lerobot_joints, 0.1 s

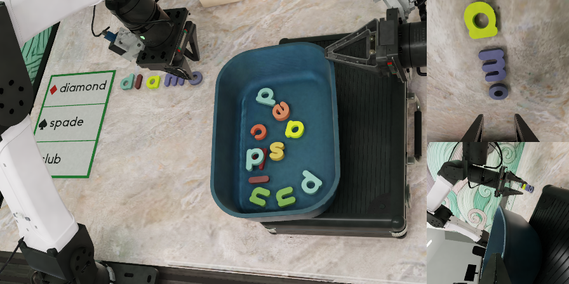R joints 15 115 42 65 -75 68, 320 -48 132, -1 100 -4, 24 -3 -97, 0. L joints -10 117 84 -56 8 -93, 372 214 45, -1 -14 -99, 99 -12 1, 33. Camera -121 -205 779, 40 40 -83, 17 -92 -36
{"right_j1.pos": 14.9, "right_j2.pos": 115.5, "right_j3.pos": 42.1, "right_j4.pos": 65.2, "right_j5.pos": -75.2, "right_j6.pos": 68.4, "right_grip.pos": 0, "left_j1.pos": -10.3, "left_j2.pos": 116.6, "left_j3.pos": 84.5, "left_j4.pos": -56.5, "left_j5.pos": 8.0, "left_j6.pos": -93.2, "left_grip.pos": 35}

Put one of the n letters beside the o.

{"right_j1.pos": 14.9, "right_j2.pos": 115.5, "right_j3.pos": 42.1, "right_j4.pos": 65.2, "right_j5.pos": -75.2, "right_j6.pos": 68.4, "right_grip.pos": 0, "left_j1.pos": -14.5, "left_j2.pos": 107.9, "left_j3.pos": 87.9, "left_j4.pos": -67.8, "left_j5.pos": 8.8, "left_j6.pos": -89.6, "left_grip.pos": 35}
